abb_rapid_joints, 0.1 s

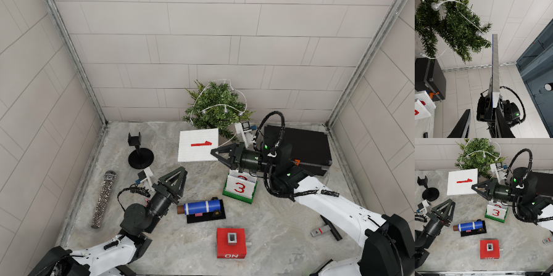R joints 34 83 61 12 -37 66, 315 25 326, 33 93 -14, -26 24 94, 9. L joints -31 64 9 70 1 -91, 278 126 274, 80 -53 26, -22 15 96, 30. Camera -129 54 922, 65 -1 -76, 0 -100 1
T_ROB_R: MoveAbsJ [33.7,82.6,61.3,12.0,-36.8,65.6], vmax, fine, tool0;
T_ROB_R: g_MoveTo 9.2;
T_ROB_L: MoveAbsJ [-30.9,64.2,9.4,70.1,1.5,-90.7], vmax, fine, tool0;
T_ROB_L: g_MoveTo 30.1;

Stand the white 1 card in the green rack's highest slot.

T_ROB_R: MoveAbsJ [30.8,82.2,67.7,-5.4,-36.3,54.2], vmax, fine, tool0;
T_ROB_R: g_MoveTo 0.0;
T_ROB_L: MoveAbsJ [-29.0,69.1,19.9,47.1,5.6,-79.2], vmax, fine, tool0;
T_ROB_L: g_MoveTo 31.1;
